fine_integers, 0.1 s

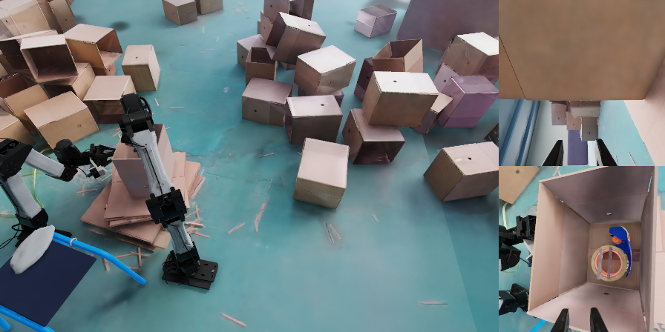R 265 -79 371, 38 48 -79, 28 -88 -40, 19. L 358 131 172, 44 -90 0, 0 0 -100, 28. Camera -362 -605 1079, 64 13 -76, 20 -98 1
26502,-7945,37121,-25884,-2505,-6141,1901,35816,13074,17205,-4545,19703,-19645,2818

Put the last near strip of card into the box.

26829,-10939,36752,-26338,-2397,-6364,3562,35788,13061,17181,-4528,19711,-19654,2841
